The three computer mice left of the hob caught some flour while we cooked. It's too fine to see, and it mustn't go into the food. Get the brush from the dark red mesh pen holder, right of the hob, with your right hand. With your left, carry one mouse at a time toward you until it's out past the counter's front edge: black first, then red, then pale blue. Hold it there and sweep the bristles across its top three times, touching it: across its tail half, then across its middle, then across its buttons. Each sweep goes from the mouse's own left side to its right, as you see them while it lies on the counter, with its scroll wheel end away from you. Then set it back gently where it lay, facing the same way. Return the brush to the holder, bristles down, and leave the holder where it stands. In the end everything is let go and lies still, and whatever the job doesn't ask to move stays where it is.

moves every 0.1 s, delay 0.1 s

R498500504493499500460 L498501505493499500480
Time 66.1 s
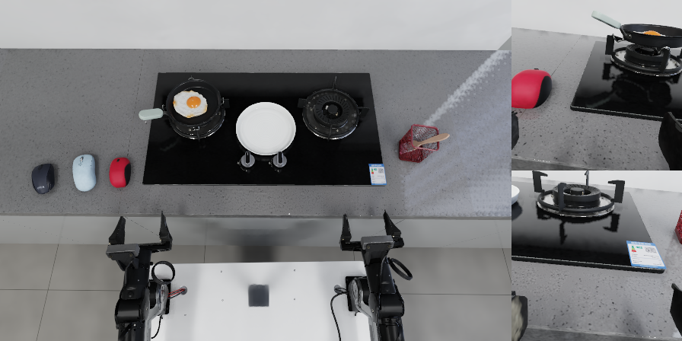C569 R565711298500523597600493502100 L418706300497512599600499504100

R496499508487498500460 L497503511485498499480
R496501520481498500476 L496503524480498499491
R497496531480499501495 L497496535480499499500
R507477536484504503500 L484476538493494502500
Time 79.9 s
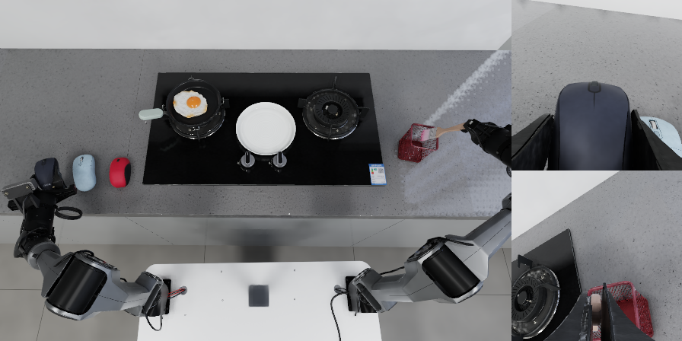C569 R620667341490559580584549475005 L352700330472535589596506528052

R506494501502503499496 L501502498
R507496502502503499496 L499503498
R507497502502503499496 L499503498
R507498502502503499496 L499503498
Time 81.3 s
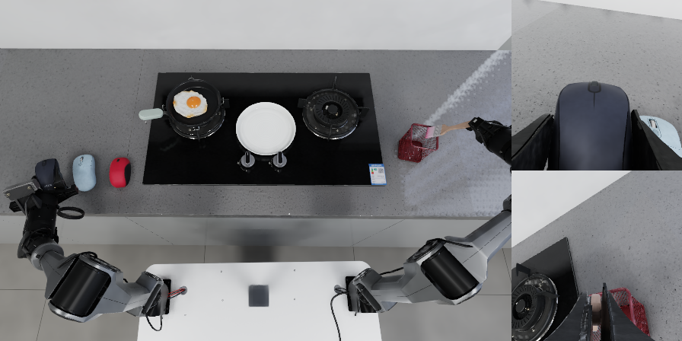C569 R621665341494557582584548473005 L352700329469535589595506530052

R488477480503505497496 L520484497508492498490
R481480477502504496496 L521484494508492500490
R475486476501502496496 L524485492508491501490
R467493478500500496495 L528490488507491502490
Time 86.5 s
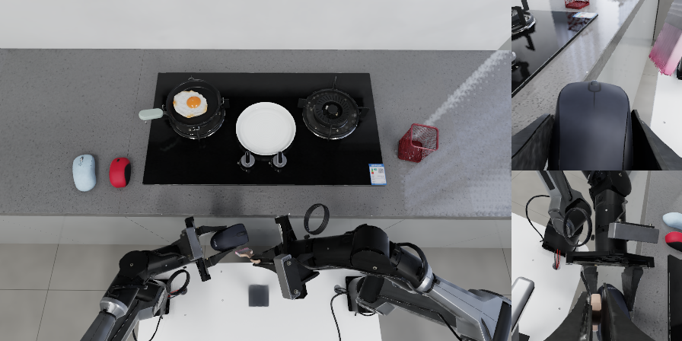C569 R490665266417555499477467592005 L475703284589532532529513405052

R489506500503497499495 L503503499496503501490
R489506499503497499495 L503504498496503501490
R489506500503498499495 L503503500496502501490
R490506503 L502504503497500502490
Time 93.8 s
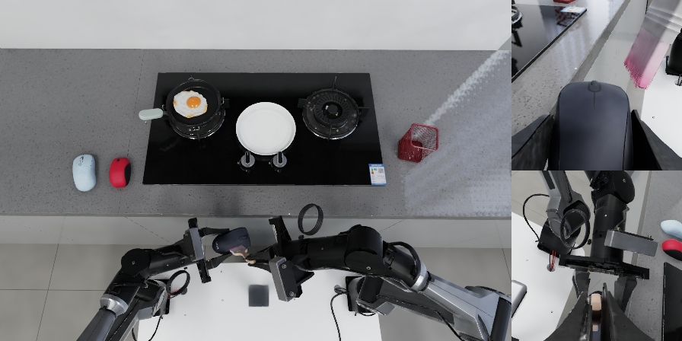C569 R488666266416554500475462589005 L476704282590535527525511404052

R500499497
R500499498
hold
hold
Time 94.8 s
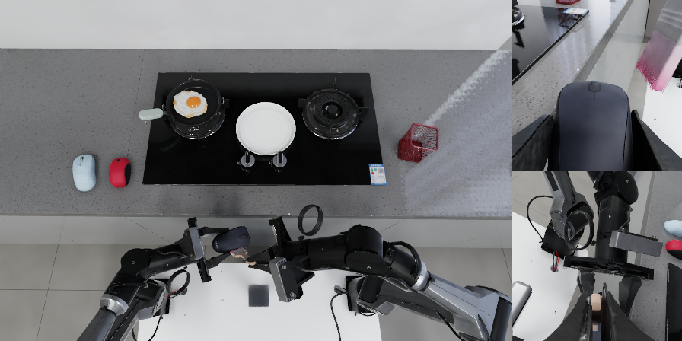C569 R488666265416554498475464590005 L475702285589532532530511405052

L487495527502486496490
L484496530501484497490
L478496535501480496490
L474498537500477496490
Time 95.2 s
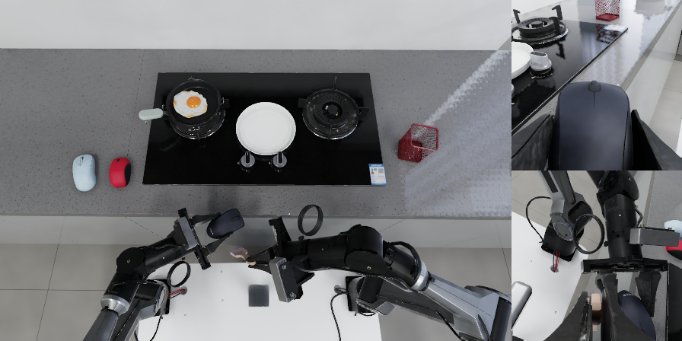C569 R488666265416554498475464590005 L471699293585526546544512411052

L479500528500483497490
L476502526499483497490
L473503526499482497490
L477504521499485498490
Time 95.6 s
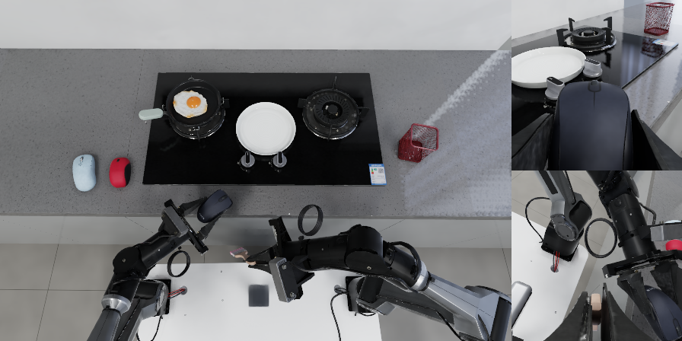C569 R488666265416554498475464590005 L462696305572520566566510425052

L473505521499484498490
L470505522499482498490
L474505517498485498490
L472505516498485498490
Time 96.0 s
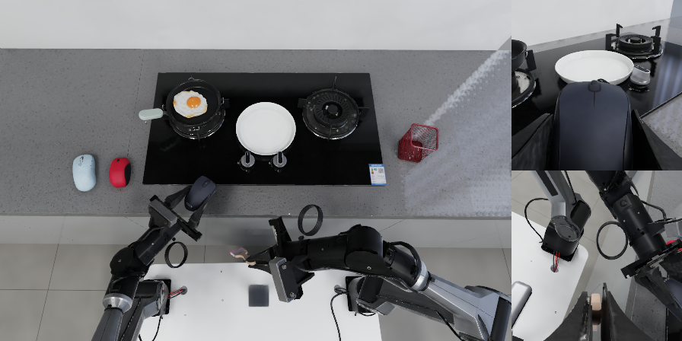C569 R488666265416554498475464590005 L453695313558517580580507440052

L470505515498485498490
L466506515498483498490
L463506515499482499490
L461505512500481499490
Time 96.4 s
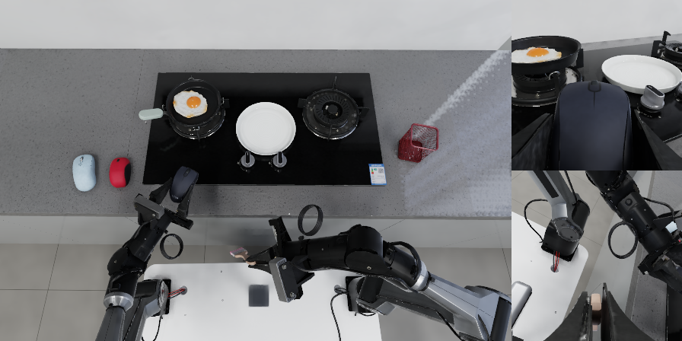C569 R488666265416554498475464590005 L441695319540516590591503459052

L460503510501481500490
L472502506501487501490
L473500503502488502490
L470498502503487502490
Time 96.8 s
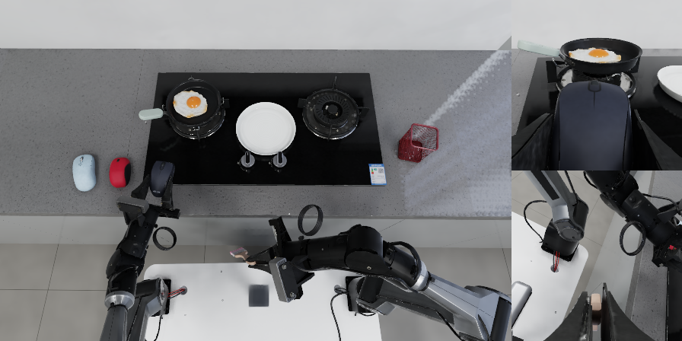C569 R488666265416554498475464590005 L429695323522515596597501478052

L475497501503489503490
L473496499503488503490
L469495498503487504490
L475496498503489504490
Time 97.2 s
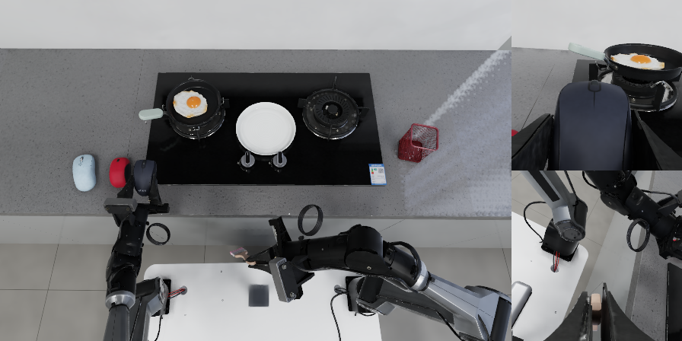C569 R488666265416554498475464590005 L418695324504514599600501496052

L474496495503489504490
L470495493503487505490
L475496494502489505490
L474495491502488505490
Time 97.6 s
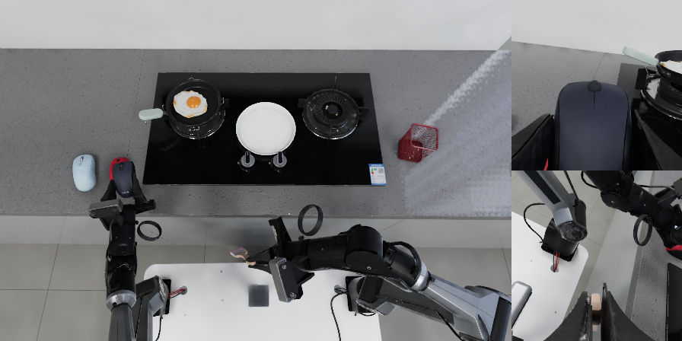C569 R488666265416554498475464590005 L405695322484514598599501516052

L471494489502487505490
L475493489503489506490
L475492488503489506490
L472492486502487506490
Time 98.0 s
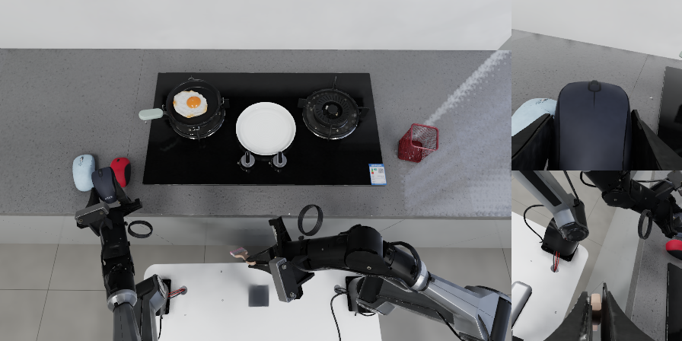C569 R488666265416554498475464590005 L394696319466515593594501534052

L478491489502490507490
L478485498502494508490
L477478506502497508490
L475472518502502508490
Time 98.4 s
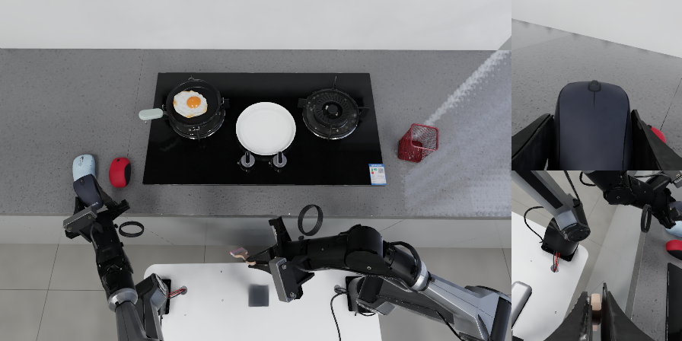C569 R488666265416554498475464590005 L381695314450517585586501551052

L476470528502508508490
L481473530502512507490
L482482530499515505490
L480490528497516503490
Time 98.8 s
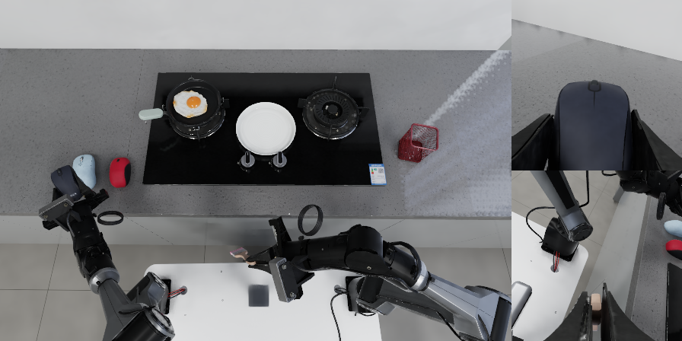C569 R488666265416554498475464590005 L370691321451518585587502549052

L481494525496516501490
L480502520493517502490
L479508516491517503490
L484509512491516503490
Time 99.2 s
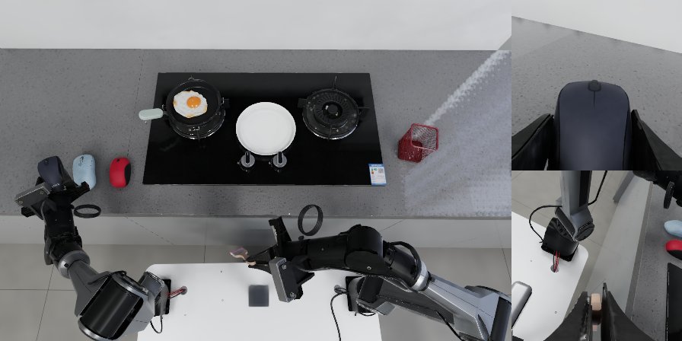C569 R488666265416554498475464590005 L359693327460525588591503540052

L484512509491515503490
L482514507491515503490
L483512506492513503490
L482512508495510502490
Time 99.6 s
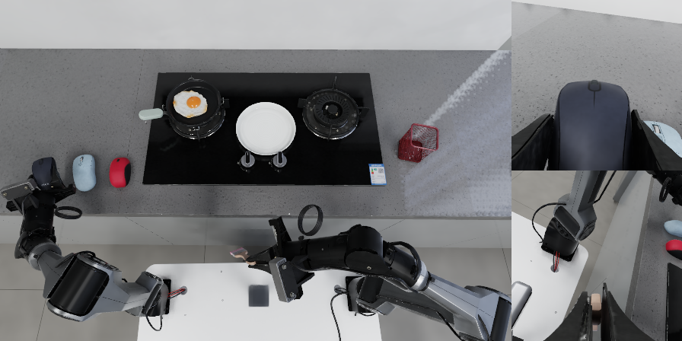C569 R488666265416554498475464590005 L350700330471535589596507528052

L482510511497508501490
L483507511499506501490
L486503510499505502490
L495495506500504502490
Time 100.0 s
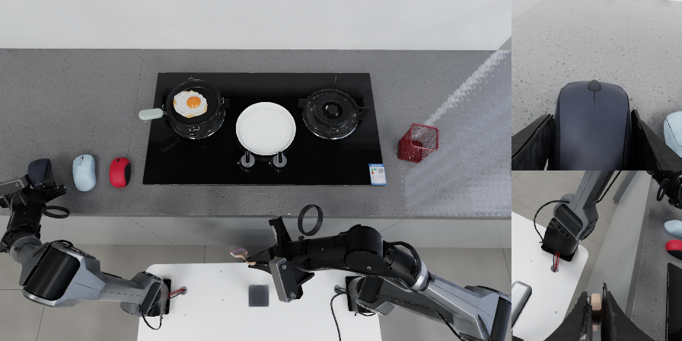C569 R488666265416554498475464590005 L341708333476540588597505524052

L501495504500504502490
L503496503500504501490
L504498503500504501490
L504496503501504501490
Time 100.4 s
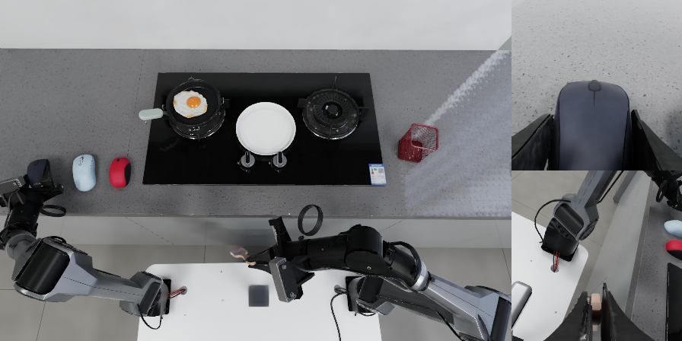C569 R488666265416554498475464590005 L338712334478542588597503523052

L505494502501504502490
L506490502501504503490
L507489502501504503490
L507489502501504503490
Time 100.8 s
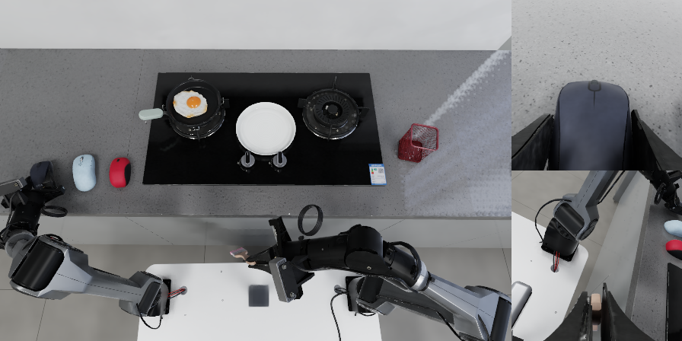C569 R488666265416554498475464590005 L337716334479544587597501523052

L507490502501504502490
L507488502502504503490
L508485502502504504490
L508483502502505504529
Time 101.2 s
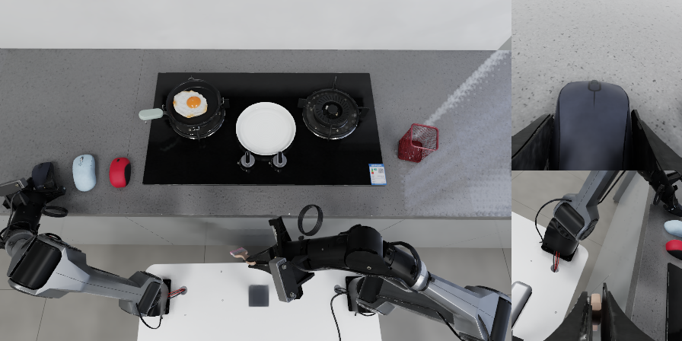C569 R488666265416554498475464590005 L337718334480545587597499523052

L508482502502504504529
L508482502502504504523
L509484501502504504505
L508485501501504504500
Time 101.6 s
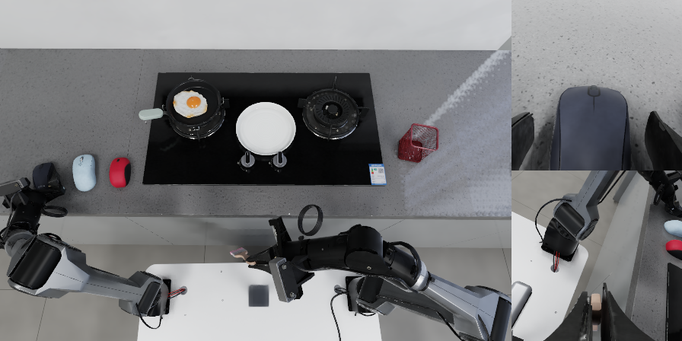C569 R488666265416554498475464590005 L337717335480544588598500522079

L506489500501503503500
L504495499
L501499499
hold
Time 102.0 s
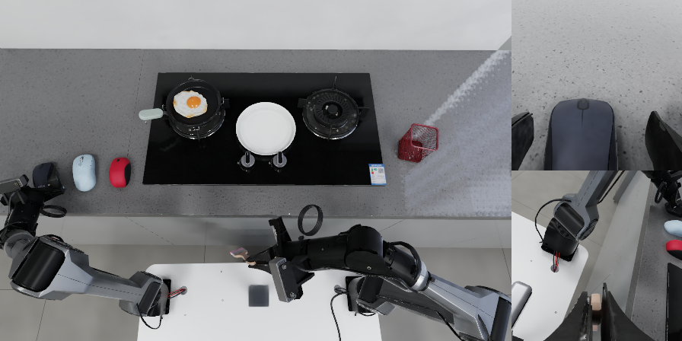C569 R488666265416554498475464590005 L338714335482542589598502519080

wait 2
L514495501500500501500
L528489502501500502500
L535485503502499503500
L537486503502499503500
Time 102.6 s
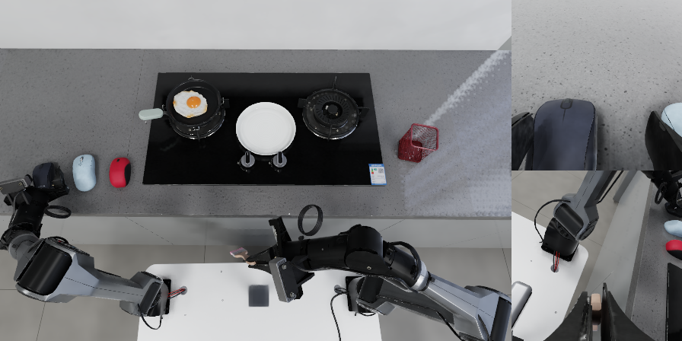C569 R488666265416554498475464590005 L344711335482541589598503518080

L537488501502498502500
L536490500501498502500
L536493497501498502500
L536496495501498502500
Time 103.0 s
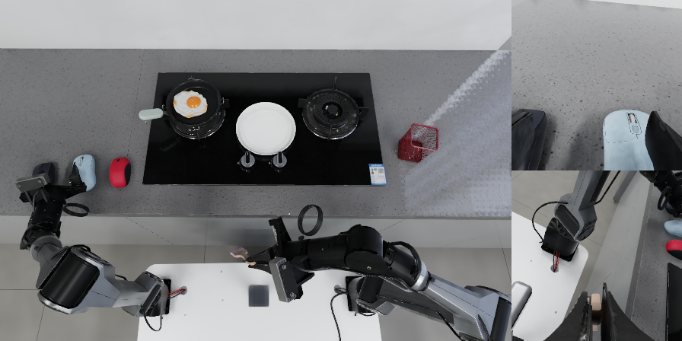C569 R488666265416554498475464590005 L358705335481537591598506518080

L536499494
L536503491501498501500
L536505488
L535507487500499500500
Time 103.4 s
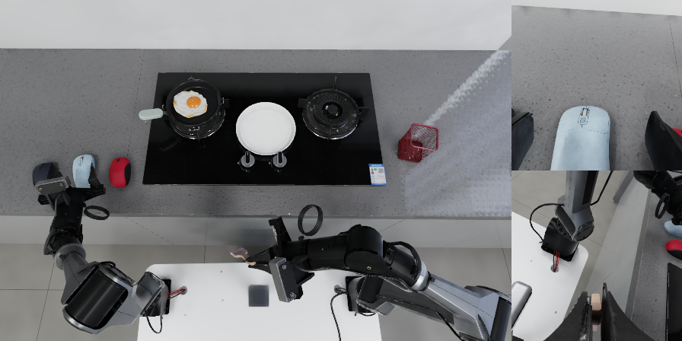C569 R488666265416554498475464590005 L372702332479534592598509519080

L530509488
L526511489499499500500
L521512490
L517513491
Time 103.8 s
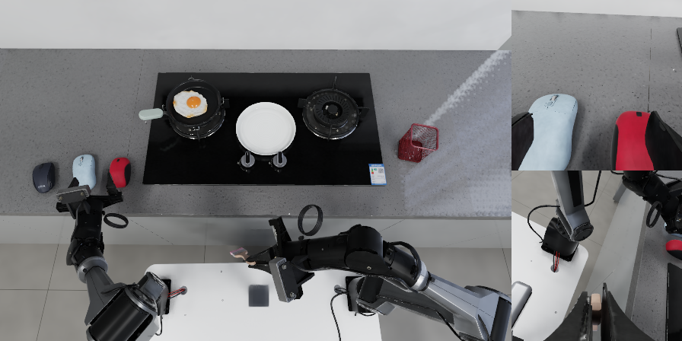C569 R488666265416554498475464590005 L383702327478532592598511519080

L510512495
L508512496498499498500
L508512496498500498500
L506512497498500498500
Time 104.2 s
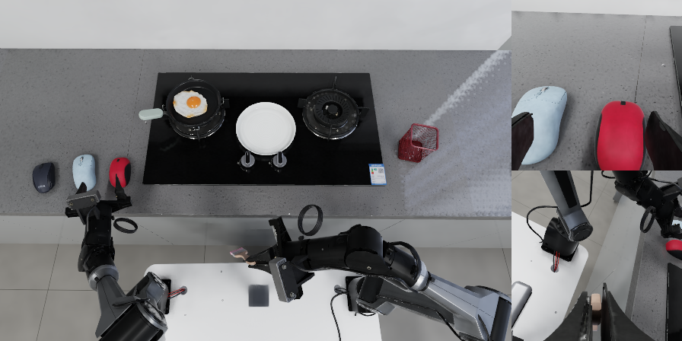C569 R488666265416554498475464590005 L388703324477530592597512520080

L506512498497500498500
L506512498497500498500
L504512498497500497500
L504512498497500497500
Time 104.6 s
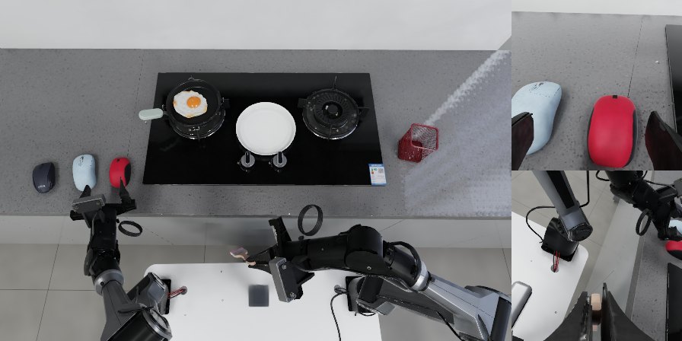C569 R488666265416554498475464590005 L390704322477530593597512520080

L505512498497500498500
L505512498497500498500
L502511500497500498500
L500510501497500497500
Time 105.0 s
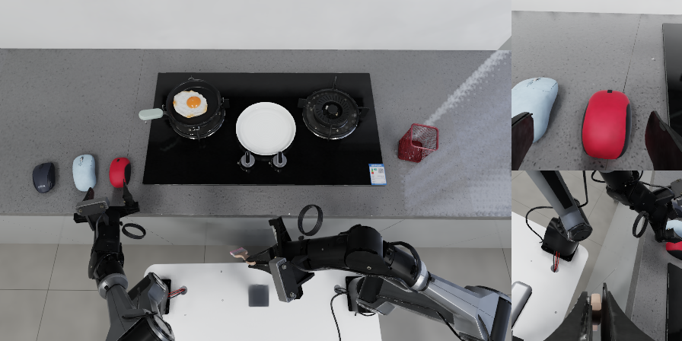C569 R488666265416554498475464590005 L392705321477529593597512520080

L500510502497500497500
L500510502497500497500
L499510502496500498500
L499510502496501498500
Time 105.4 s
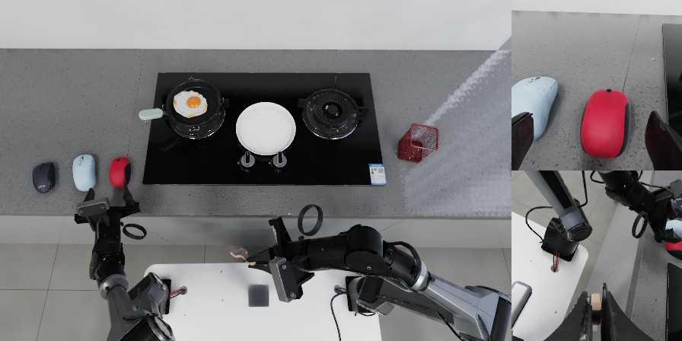C569 R488666265416554498475464590005 L393705321477530593597512521080

L499509502497501498500
L499506502
L500503502
hold
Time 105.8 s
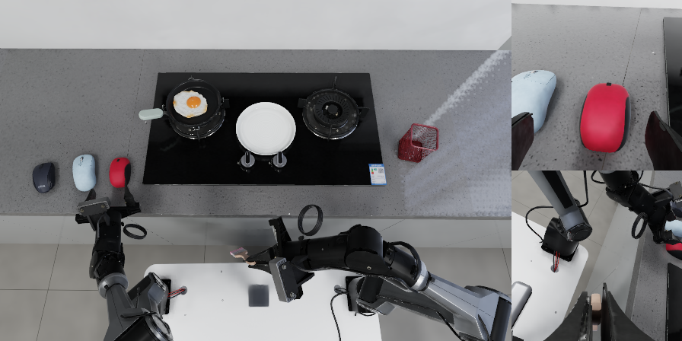C569 R488666265416554498475464590005 L392707321477532592597511520080

L501498502
L500497502
L500497501
L500497501
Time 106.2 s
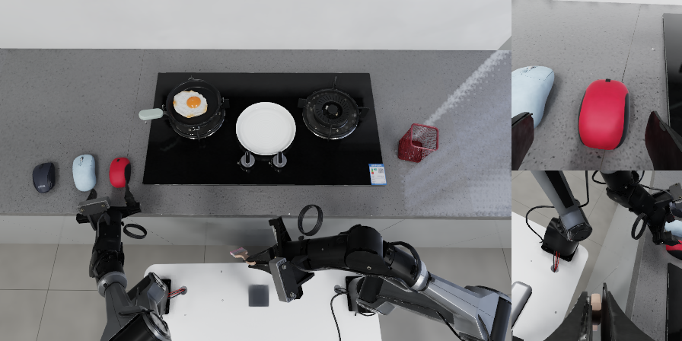C569 R488666265416554498475464590005 L393708321478533592597511520080

hold
hold
hold
hold
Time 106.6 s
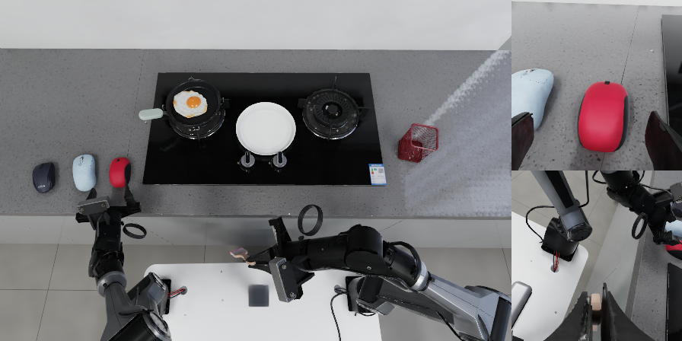C569 R488666265416554498475464590005 L393707322478533592598511519080

hold
L499506513497503497500
L497512525495506495500
L497514531494508494500
L499513528495508495500
L501507517497506497500
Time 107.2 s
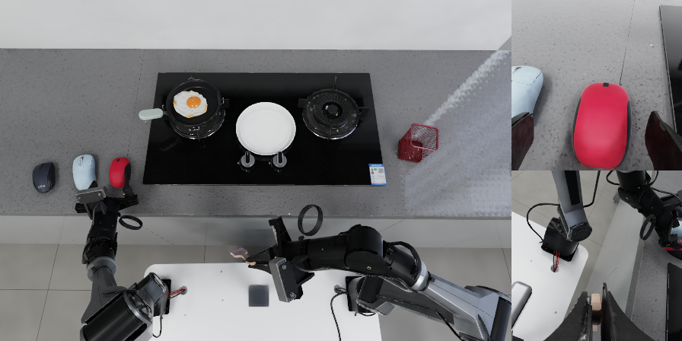C569 R488666265416554498475464590005 L391712330486540591599506513080

L503508513497504498500
L503508511497504498500
L503509511497503498500
L502505508498502498500
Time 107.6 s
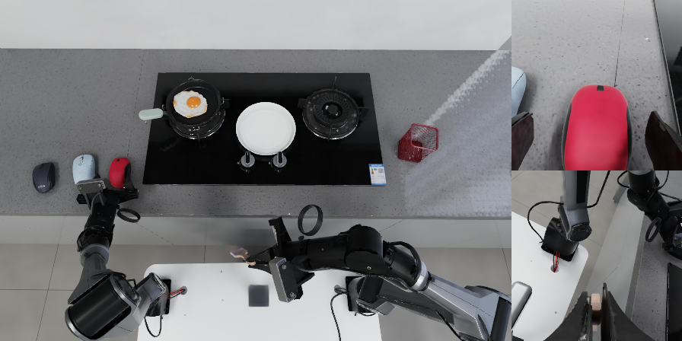C569 R488666265416554498475464590005 L391714334491543590600504509080

L502504506
L501504505499502499500
L502505505499502499500
L503503506
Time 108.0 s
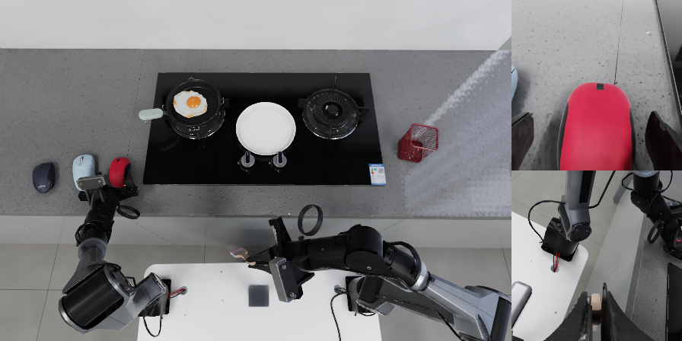C569 R488666265416554498475464590005 L391717336493546589600501507080

L503502505499502500500
L503502505
L502500503
L502499501
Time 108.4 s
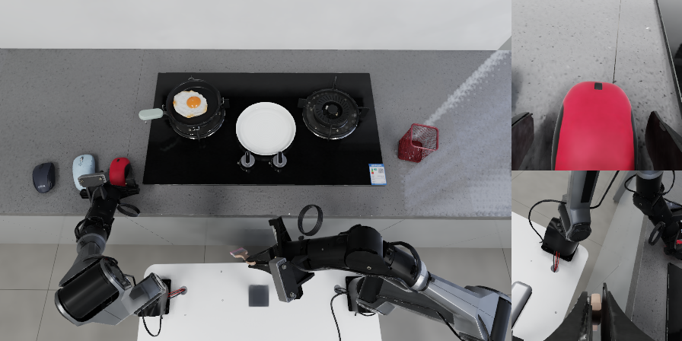C569 R488666265416554498475464590005 L391719337495547588600500506080

L501497501
L501496500
L501496500
L502496500
L502496500
